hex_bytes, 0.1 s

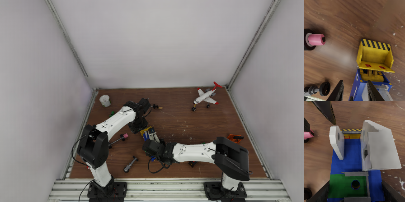R -28 812 337, -27 73 63, 94 7 33, 72. L -107 775 409, -2 100 7, 85 -2 53, 38. Camera 879, -3 77 64, 100 4 0

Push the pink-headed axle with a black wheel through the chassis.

7CF7E582A7B580985756A7C871580E7E686393E92A
